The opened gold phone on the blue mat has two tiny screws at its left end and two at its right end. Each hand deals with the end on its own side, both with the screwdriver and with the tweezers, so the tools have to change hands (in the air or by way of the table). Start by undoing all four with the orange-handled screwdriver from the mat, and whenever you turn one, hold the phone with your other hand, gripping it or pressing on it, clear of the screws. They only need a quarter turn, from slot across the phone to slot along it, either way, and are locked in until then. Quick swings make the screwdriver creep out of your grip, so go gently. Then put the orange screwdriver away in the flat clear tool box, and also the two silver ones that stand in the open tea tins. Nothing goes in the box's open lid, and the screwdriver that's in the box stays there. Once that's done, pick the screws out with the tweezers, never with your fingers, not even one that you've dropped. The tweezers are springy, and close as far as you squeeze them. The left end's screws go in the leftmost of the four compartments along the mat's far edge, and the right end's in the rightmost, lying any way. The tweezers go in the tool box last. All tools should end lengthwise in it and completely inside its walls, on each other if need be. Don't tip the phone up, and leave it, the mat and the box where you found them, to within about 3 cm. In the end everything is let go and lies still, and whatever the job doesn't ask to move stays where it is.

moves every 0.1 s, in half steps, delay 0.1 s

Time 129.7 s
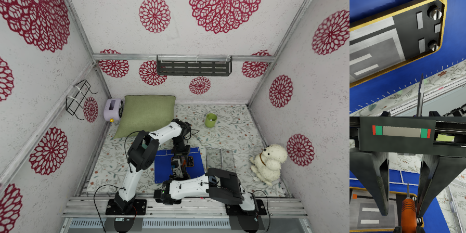C549 R515695329526533591590459489013 L518701337526584453593464488036

R499506498 L496478507
R507500502491502505490 L483456515499500496500
R516494506487502506490 L469436521501500496500
R534480511477502506490 L445430511504502491500
R547470518469502509490 L429428497507504488500
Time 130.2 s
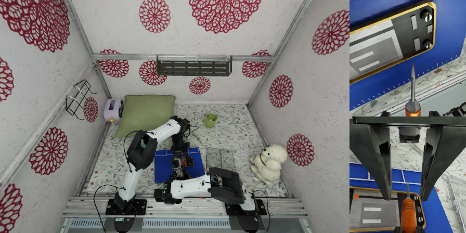C549 R516695330525536590592462490013 L516697341528584455592462487036

R542474517471502506490 L432432486509506487500
R545474519464500506490 L435446477514508484500
R549478520458498505490 L439464475519510478500
R546486516459498503490 L452480478516510481500
R542480517457496508490 L481492497524510473500
